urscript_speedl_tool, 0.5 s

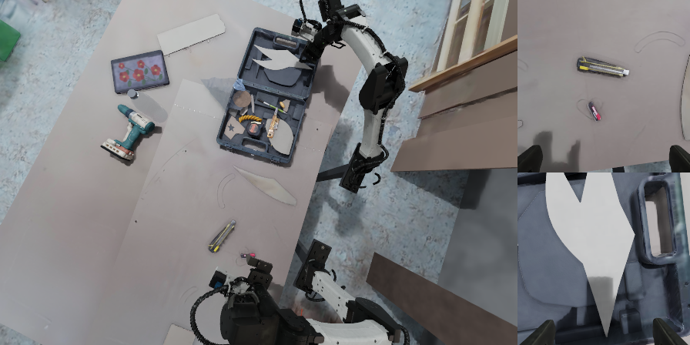R 192 831 572, -39 91 16, 40 1 92, 75. L -48 622 -224, -42 88 21, 45 0 89, 94. Camera 938, 0 100 9, 100 0 0

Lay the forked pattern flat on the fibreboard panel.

speedl(in_tool([-0.085, 0.010, 0.040, 0.05, 0.01, -0.04]), a=5) # right
rq_move(136) # right
speedl(in_tool([0.000, 0.000, 0.000, 0.00, 0.00, 0.00]), a=5) # left
rq_move(0) # left
